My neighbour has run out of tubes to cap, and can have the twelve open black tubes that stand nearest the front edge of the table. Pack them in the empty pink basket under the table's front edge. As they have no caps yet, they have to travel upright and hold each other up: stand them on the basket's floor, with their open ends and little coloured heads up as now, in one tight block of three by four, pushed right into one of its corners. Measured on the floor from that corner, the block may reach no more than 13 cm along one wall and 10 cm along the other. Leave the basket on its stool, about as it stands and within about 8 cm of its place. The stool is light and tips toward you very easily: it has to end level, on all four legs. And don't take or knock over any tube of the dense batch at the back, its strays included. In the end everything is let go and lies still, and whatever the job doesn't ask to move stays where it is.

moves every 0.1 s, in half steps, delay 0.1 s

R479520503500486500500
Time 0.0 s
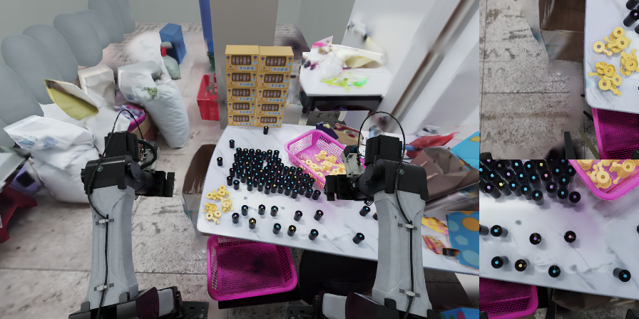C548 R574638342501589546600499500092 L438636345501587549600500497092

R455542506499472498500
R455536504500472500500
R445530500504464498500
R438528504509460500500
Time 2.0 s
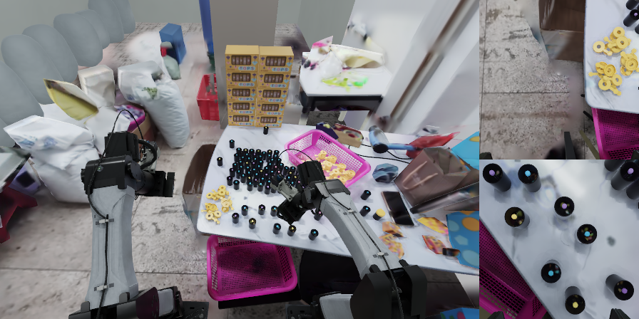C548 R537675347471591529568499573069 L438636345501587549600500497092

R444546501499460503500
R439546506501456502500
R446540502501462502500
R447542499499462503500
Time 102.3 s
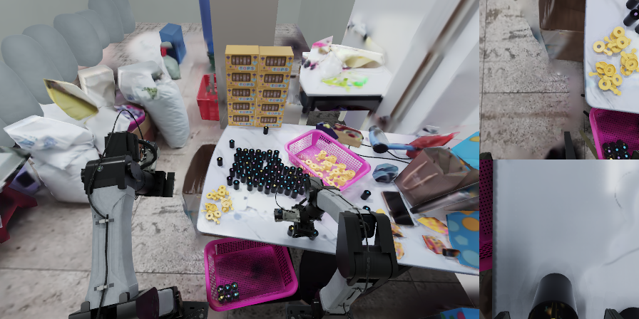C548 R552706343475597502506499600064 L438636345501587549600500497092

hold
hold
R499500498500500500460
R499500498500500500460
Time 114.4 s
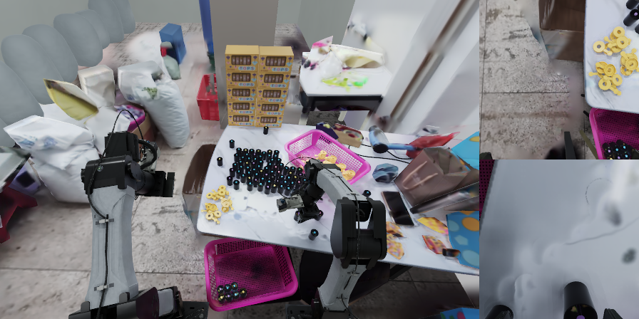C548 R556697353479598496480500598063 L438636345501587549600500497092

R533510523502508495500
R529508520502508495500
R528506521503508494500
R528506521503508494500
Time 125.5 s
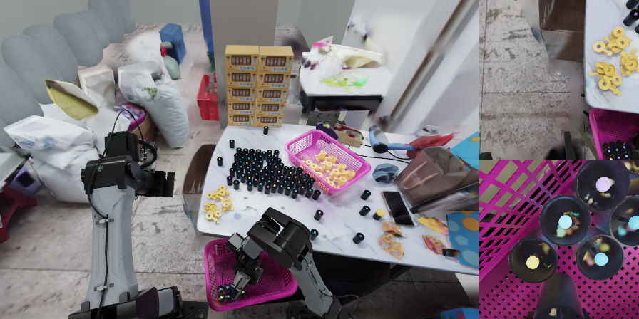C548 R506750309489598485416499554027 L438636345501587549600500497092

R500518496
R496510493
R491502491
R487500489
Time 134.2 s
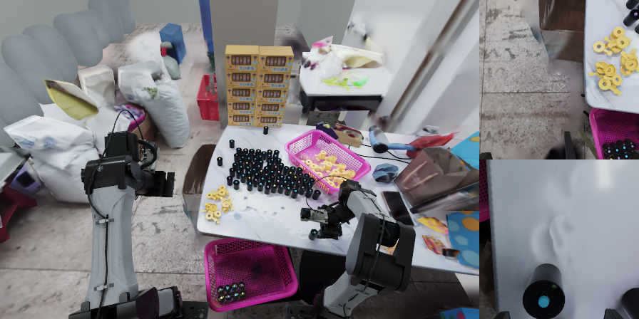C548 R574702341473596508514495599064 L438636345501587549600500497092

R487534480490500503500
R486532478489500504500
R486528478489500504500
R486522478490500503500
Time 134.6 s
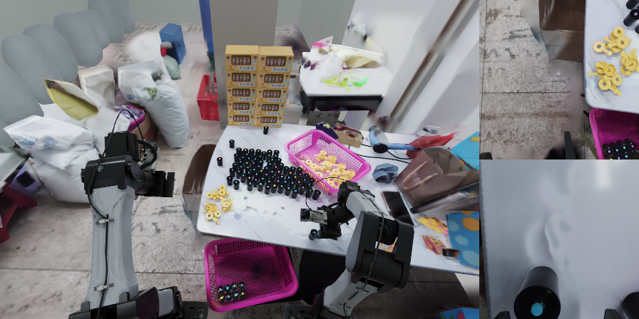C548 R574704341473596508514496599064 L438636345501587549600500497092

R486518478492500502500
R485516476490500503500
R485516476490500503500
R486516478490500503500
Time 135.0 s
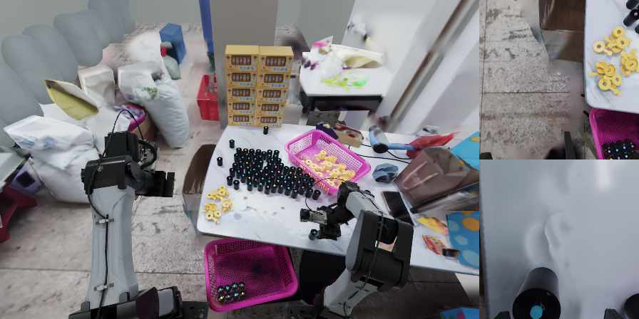C548 R574705341473596508514496599064 L438636345501587549600500497092

R488512482492500502500
R492508489
R496504493
hold
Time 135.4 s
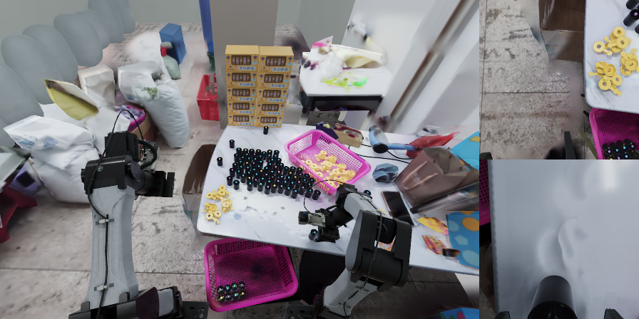C548 R573706339472596505513499599064 L438636345501587549600500497092

hold
hold
R500500500500502500460
R500500500500500500460
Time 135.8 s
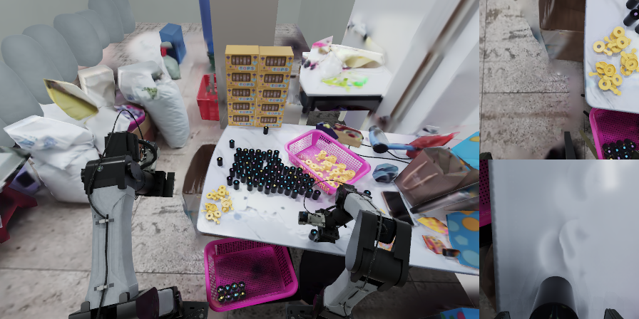C548 R572706339472596505514499599053 L438636345501587549600500497092

R500500500500500500475
R500500500500500500491
R500500500500500500491
R500500500500500500492
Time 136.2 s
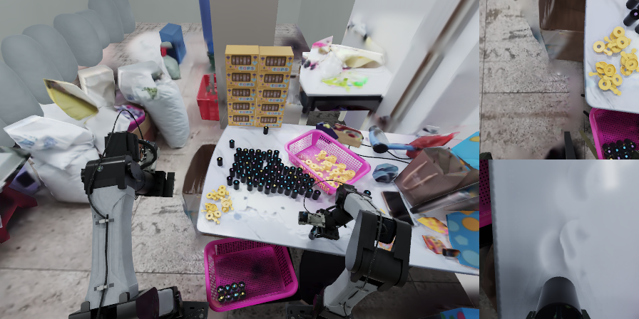C548 R572706339472596505514499599027 L438636345501587549600500497092

R500480500
R500460500
R479450491504492498490
R460442494511484496490
R447438490513478495490
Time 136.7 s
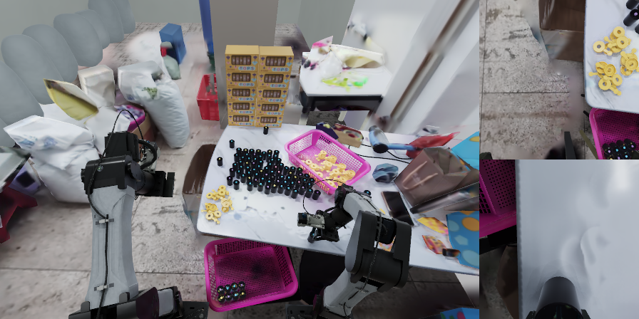C548 R569704335470595499511505599027 L438636345501587549600500497092

R437452480510478497490
R432470471508478498490
R429480466504480500490
R427490467504480500490
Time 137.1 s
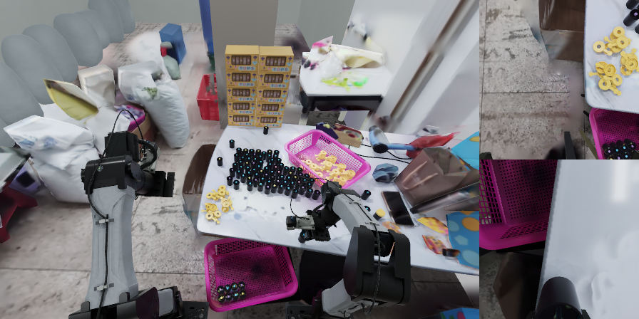C548 R558699332471596498496501600027 L438636345501587549600500497092

R426496470504480500490
R427502471504480500490
R428508480505482502490
R427514483505482502490
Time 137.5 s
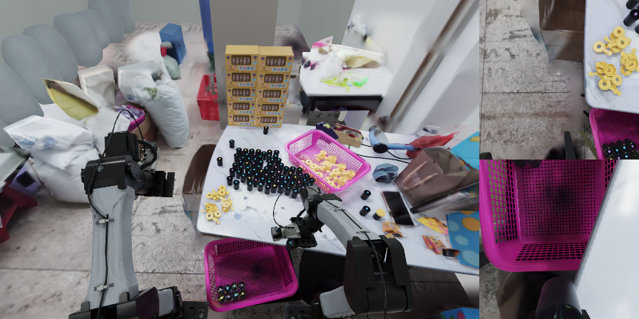C548 R545700325472596493481502598027 L438636345501587549600500497092

R429516482505484502490
R428522480503484501490
R430528481501482502490
R433534482498482501490
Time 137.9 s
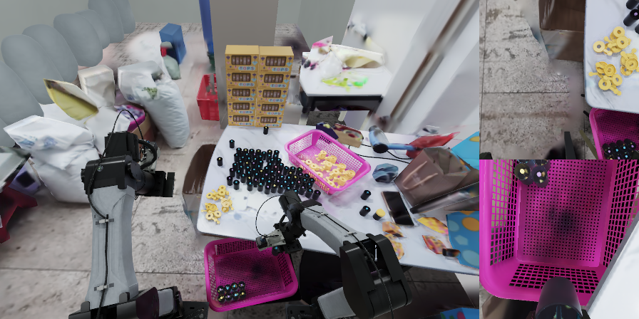C548 R532704323473596492468499595027 L438636345501587549600500497092

R435540481497482499490
R433542482498482501490
R435544481498482501490
R436546483497482499490
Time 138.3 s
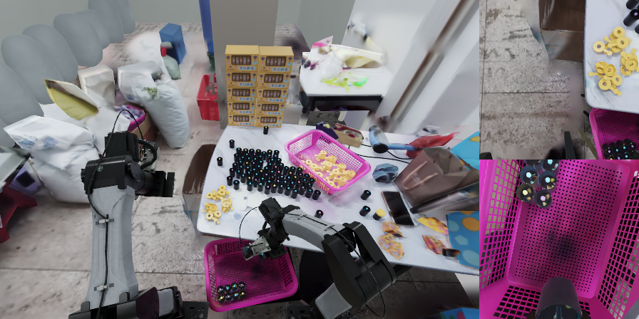C548 R520711320474596489455499589027 L438636345501587549600500497092

R436546483497480499490
R436544487500480500490
R432540496502480504490
R424538503505480504490
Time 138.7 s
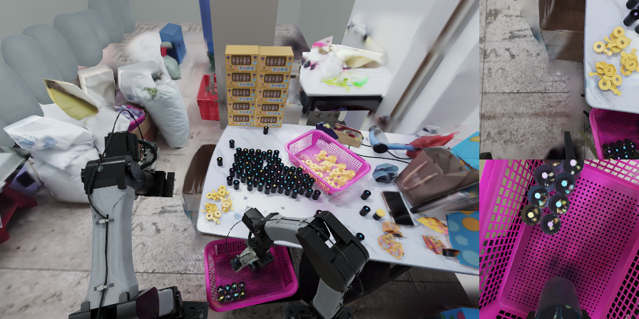C548 R511721315478596482444503583027 L438636345501587549600500497092

R422536508505480504490
R420536508505478504490
R422538508506478506490
R425534509506480506490
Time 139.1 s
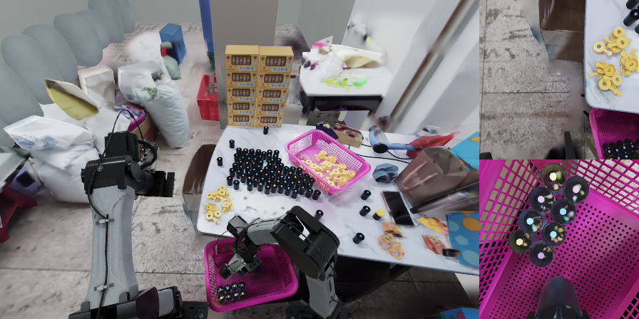C548 R501730312481596479434504575027 L438636345501587549600500497092

R441522509506484506490
R447514511506486506490
R450510514507486508490
R450512514507486508490
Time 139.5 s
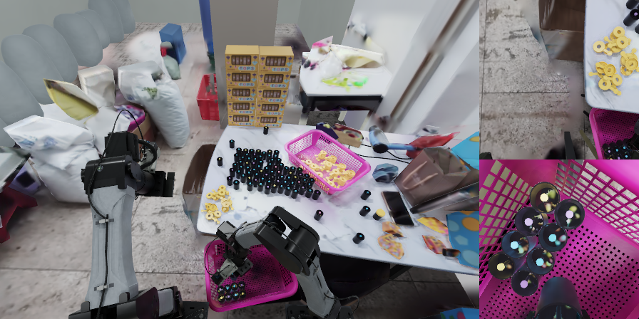C548 R494736311484596477428504570027 L438636345501587549600500497092

R457510512505488509490
R461506512504488507490
R464502513504490507490
R463500511505490509490
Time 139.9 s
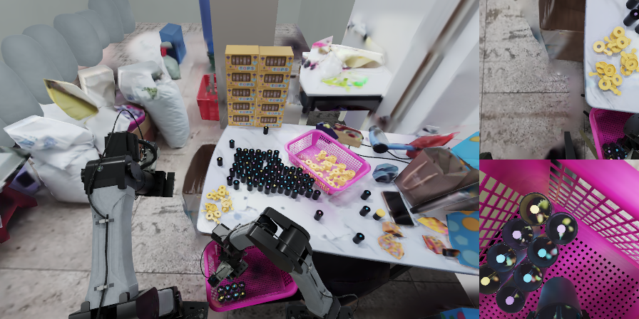C548 R490739310484596477425504567027 L438636345501587549600500497092

R465502510504490507490
R465502510504490507490
R466500512505490509490
R473496513504492507490
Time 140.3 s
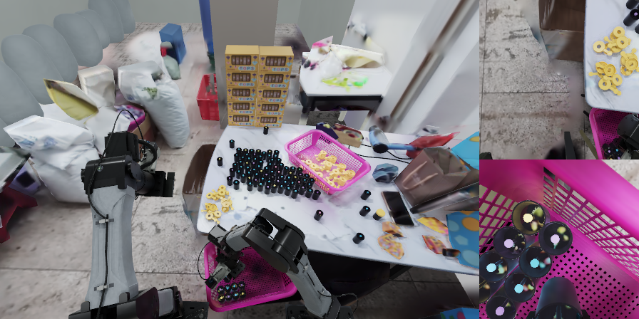C548 R488741310485596476424504564027 L438636345501587549600500497092

R475494513504494507490
R476492515505494509490
R478492514504494507490
R478492514504494507490
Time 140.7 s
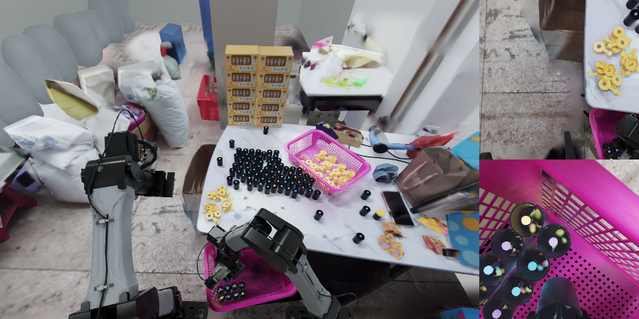C548 R487741310485596477423503564027 L438636345501587549600500497092

R482494512503496505490
R491496505
hold
hold
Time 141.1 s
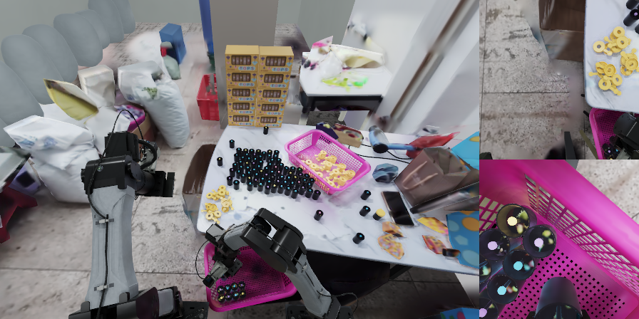C548 R485740312483596478422500562027 L438636345501587549600500497092

hold
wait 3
R494520494
R492540489
R493552488
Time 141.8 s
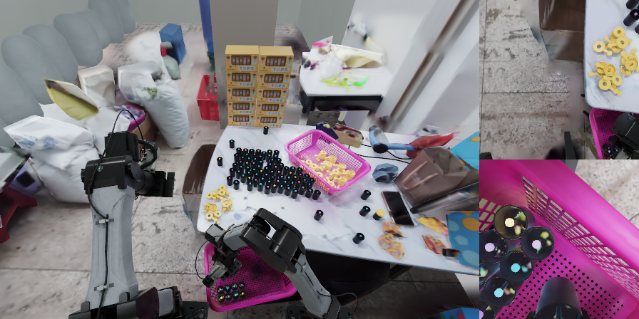C548 R484742311482596478421499561027 L438636345501587549600500497092

R500548491
R501534497
R499526498
R496522497
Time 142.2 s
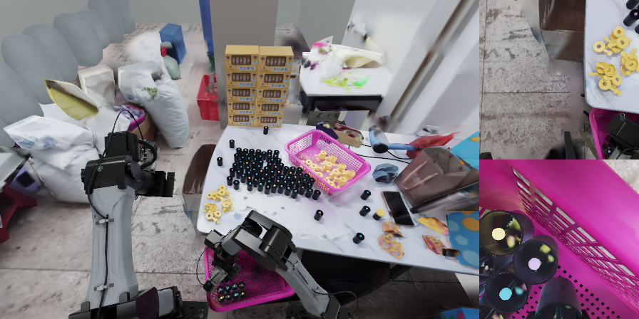C548 R484750310483596477420500560027 L438636345501587549600500497092

R495518496
R492510493
R487504493
R485500494
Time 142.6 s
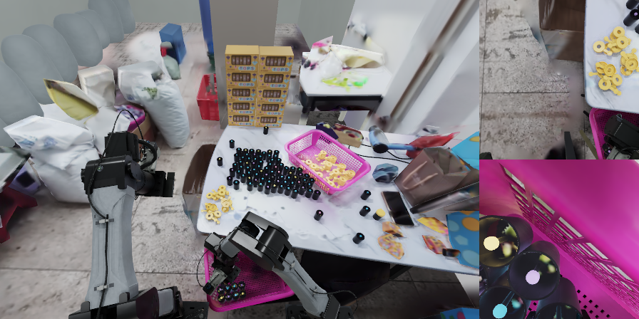C548 R483752309483596477420500560027 L438636345501587549600500497092

R487500493
R487502493
R491502496
R495502498
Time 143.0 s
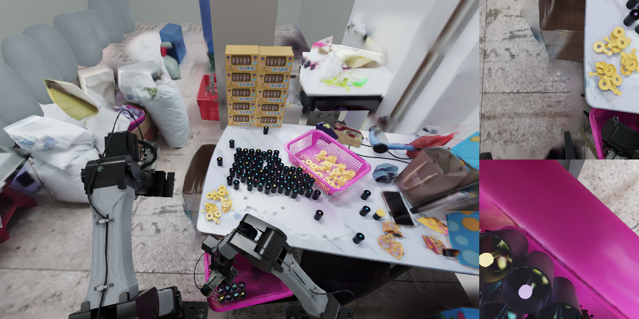C548 R481752307483596477420500560027 L438636345501587549600500497092

hold
hold
R498502501500504500514
R500502500500504500509
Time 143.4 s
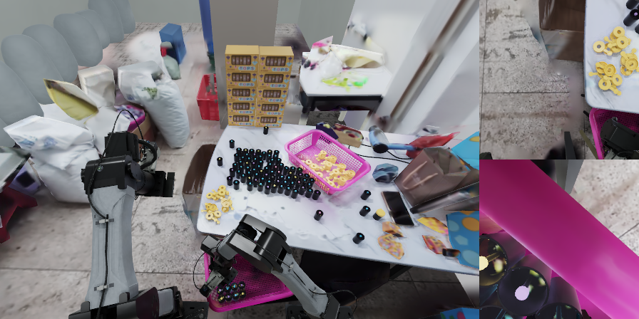C548 R480752307483596477420500561029 L438636345501587549600500497092

hold
hold
R504500500
R504500500
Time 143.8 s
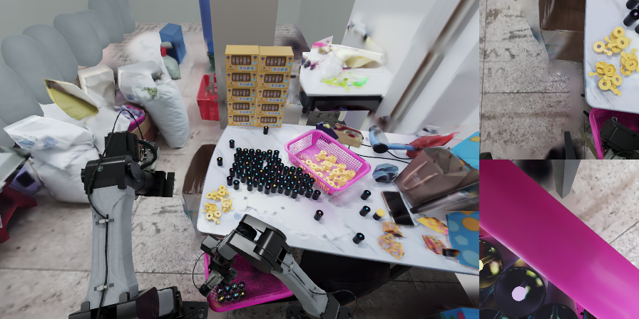C548 R480753308482596478421500562036 L438636345501587549600500497092

hold
R511500508
R517498518
R521496522
R524494528
R519486522
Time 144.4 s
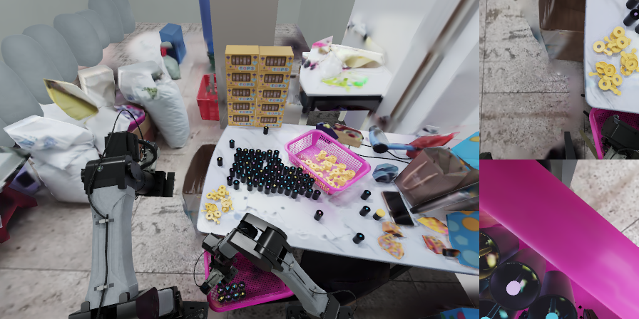C548 R481753310482596478422499563036 L438636345501587549600500497092

R514476513
R516432512503506501500
R520388519504516503500
R533356535507524505500
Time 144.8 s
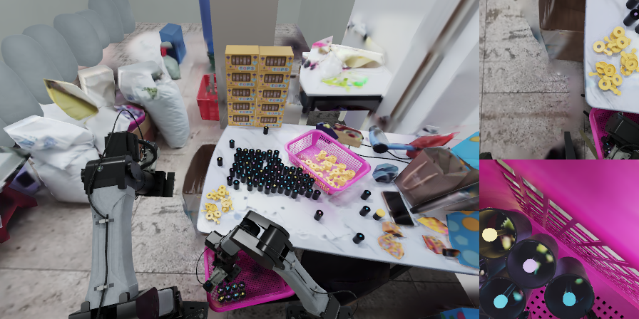C548 R485750310485596476423504563036 L438636345501587549600500497092

R543352549510530506500
R565374549508530502500
R578394546508528498500
R587408546508528498500
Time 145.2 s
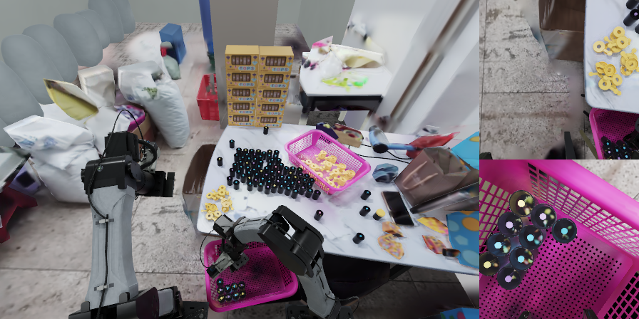C548 R492728316480596480433501574036 L438636345501587549600500497092

R589412547508526498500
R597418547508526498500
R599422548508524498500
R594434542508518498505
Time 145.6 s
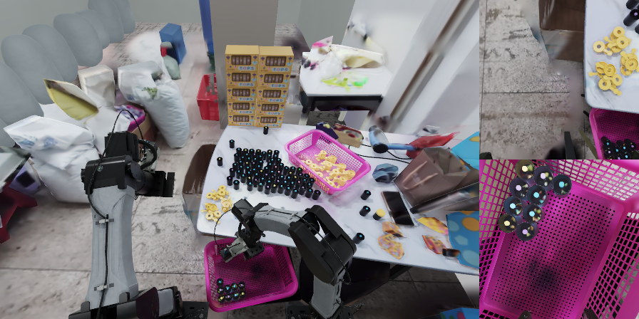C548 R506714323478596484447502585036 L438636345501587549600500497092

R586444540510514497505
R574452535511510499500
R573452538511508499508
R575448541511510499508
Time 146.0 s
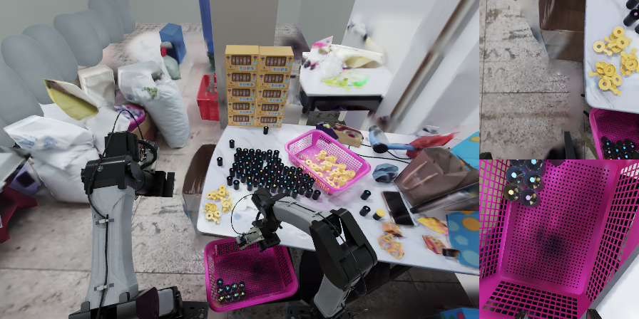C548 R519708328478597486458504591042 L438636345501587549600500497092

R571448546513508499500
R570448553516508500507
R574448551515508499507
R573452546515508499500
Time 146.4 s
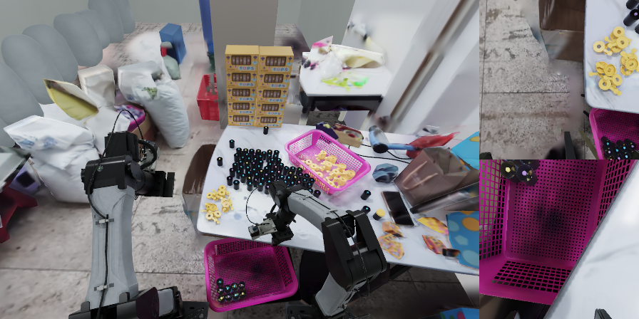C548 R531703333478597487467505594052 L438636345501587549600500497092

R576454547514508497507
R580456545514510497507
R578458546513508495500
R580466543511508494500
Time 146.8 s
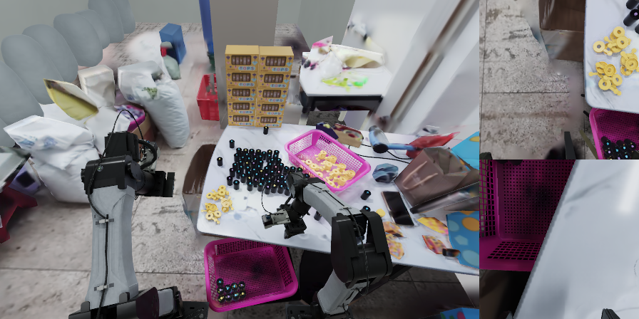C548 R543699339477597492477503597060 L438636345501587549600500497092

R583474543509508495500
R583482539506510494500
R584490536503510494500
R584492536503510494500
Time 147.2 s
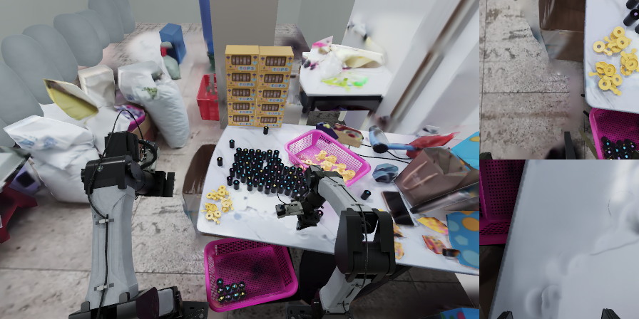C548 R555696346477597497486500599060 L438636345501587549600500497092

R584494536503508494500
R585498534502510495500
R583502534502510495500
R579504532501508493500
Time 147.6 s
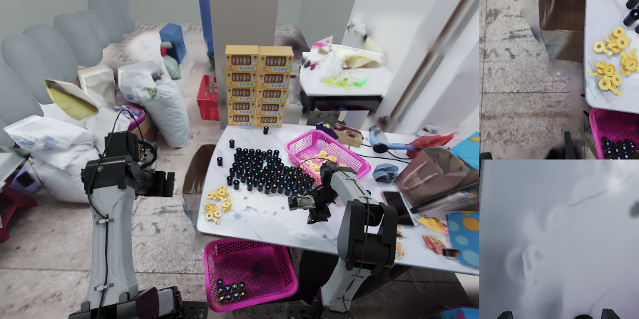C548 R567696352478597499495500600060 L438636345501587549600500497092

R558502518501504493500
R549502514502502495500
R544502514502502495500
R545504516502504495500
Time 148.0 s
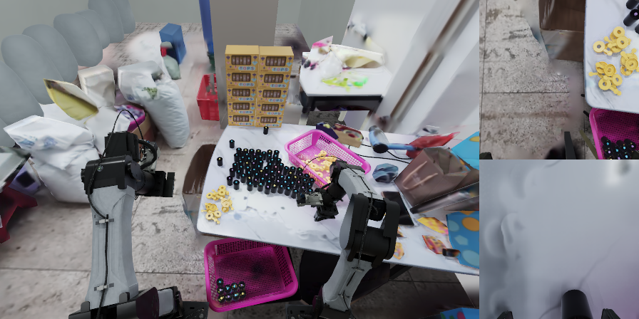C548 R575698356478598500501500600060 L438636345501587549600500497092

R542504514502502495500
R539502513503502494500
R536498512503502494500
R533498510502500495500
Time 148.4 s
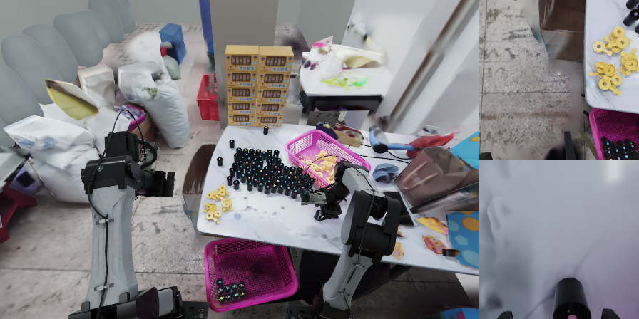C548 R579700357479598500504501600060 L438636345501587549600500497092

R532498512503500494500
R532500512503500494500
R530498509502500495500
R527496508503500494500
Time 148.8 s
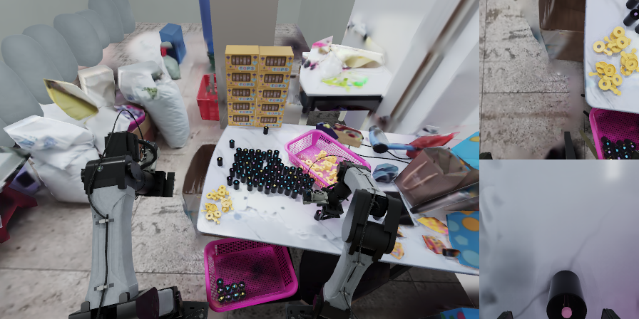C548 R581701358479598500506501600060 L438636345501587549600500497092

R522496506503498494500
R519494506503498494500
R518494504502498495500
R518494504
R518494504502498495500
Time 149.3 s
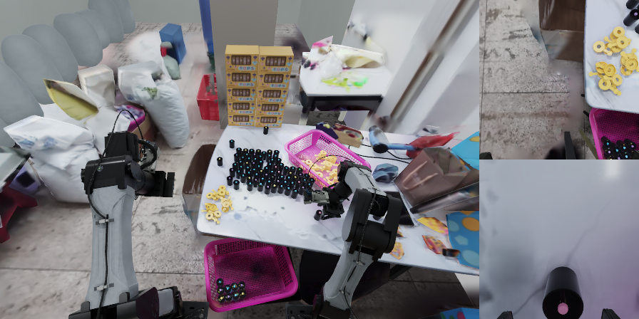C548 R582701359479598500506501600060 L438636345501587549600500497092

R515494503
R509498500
R504498500
hold
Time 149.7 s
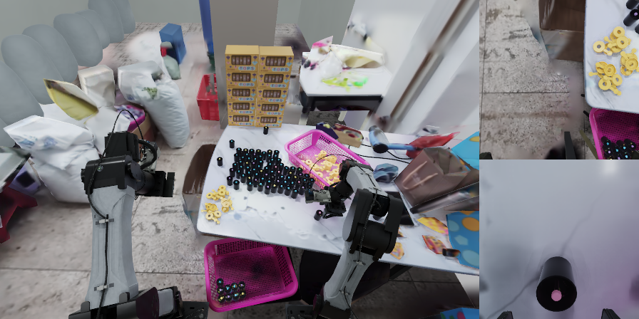C548 R584700359481598501506500600060 L438636345501587549600500497092

hold
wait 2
R495510498
R491518496
R486524492
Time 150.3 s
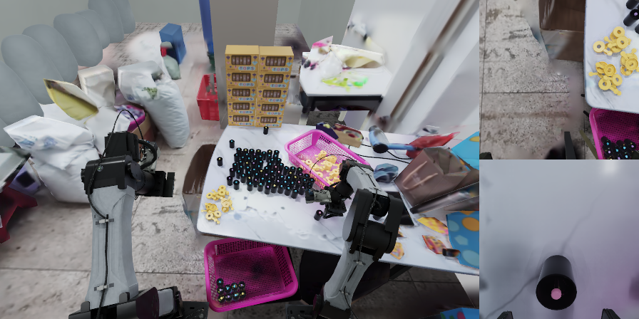C548 R585700360482598502505499600060 L438636345501587549600500497092

R484526484
R485526481495500503500
R487528484
R488528486495500503500
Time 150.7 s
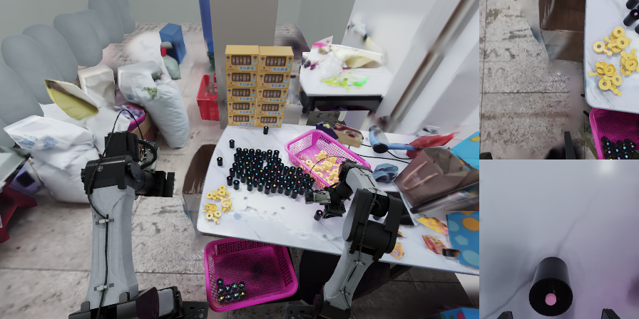C548 R585702360483598504505497600060 L438636345501587549600500497092

R488530486493500504500
R488530486493500504500
R487524484493500504500
R486518483493500504500
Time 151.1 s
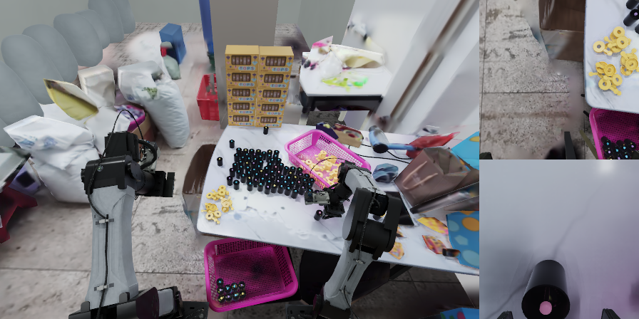C548 R585705361483598504505497600060 L438636345501587549600500497092

R486516483495500503500
R486516483495500503500
R486516483495500503500
R487508489
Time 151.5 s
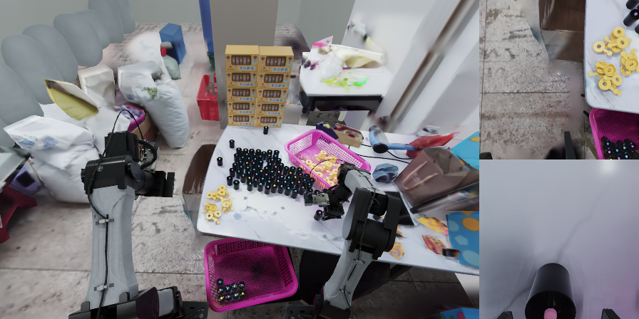C548 R585706360482598502505499600060 L438636345501587549600500497092

R491504496
R493500499
R496498500
hold
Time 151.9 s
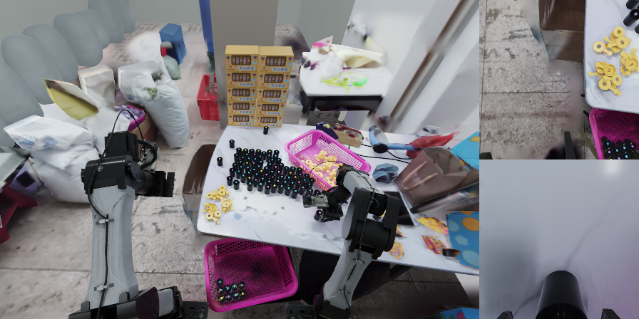C548 R584707359482598501505500600060 L438636345501587549600500497092

hold
hold
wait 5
R501498502500500500460
R501498502500500500460
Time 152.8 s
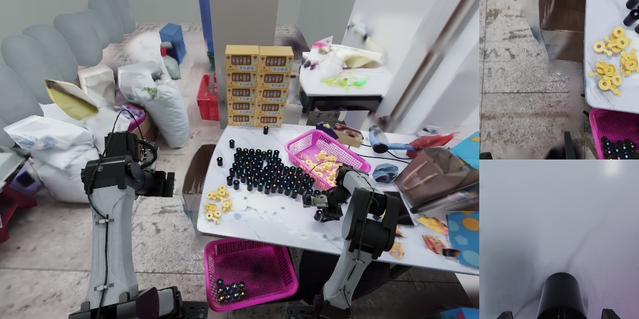C548 R583707359481598501505500600050 L438636345501587549600500497092

R501498502500500500479
R501498502500500500491
R501498502500500500491
R501498502502500499491
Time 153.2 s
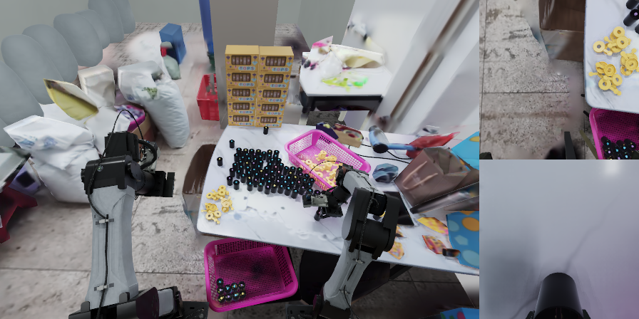C548 R583707359481598501505500600027 L438636345501587549600500497092

R502478504
R500458500
R476452493502492499490
R454448491508486498490
R440450483510482497490
R432462467504480498490
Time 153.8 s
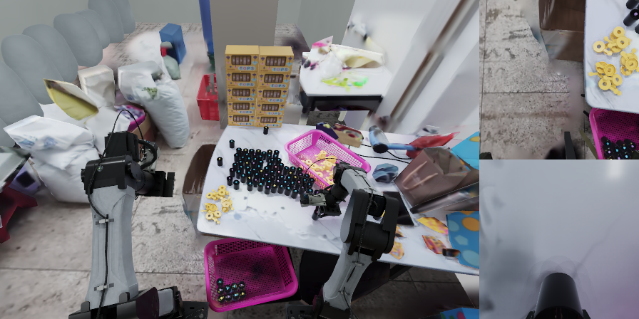C548 R578702357481598500500500600027 L438636345501587549600500497092

R430474456500480500490
R433480457498482501490
R432480455500482500490
R430480456500482500490
